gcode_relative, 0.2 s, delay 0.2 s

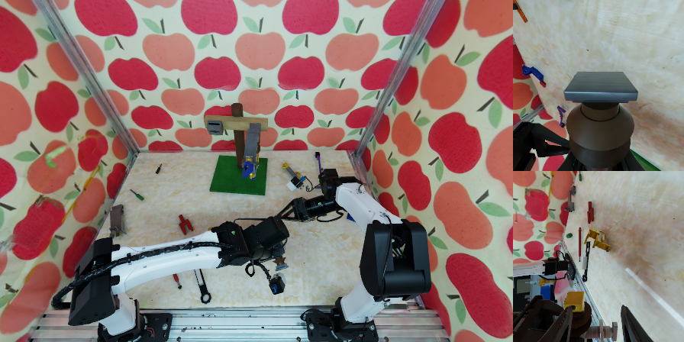R 283 -146 160, -4 86 -50, 33 -46 -82, 48. L 186 -112 142, 31 -45 -83, -13 85 -51, 28. Camera -59 -56 798, 65 0 -76, 0 -100 0

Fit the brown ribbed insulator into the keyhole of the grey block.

T1 G91 G1 X0.0 Y0.0 Z0.0 A0.0 B0.0 C0.0 S48.6
T2 G91 G1 X-3.6 Y7.1 Z13.2 A-2.3 B1.1 C4.7 S0.0
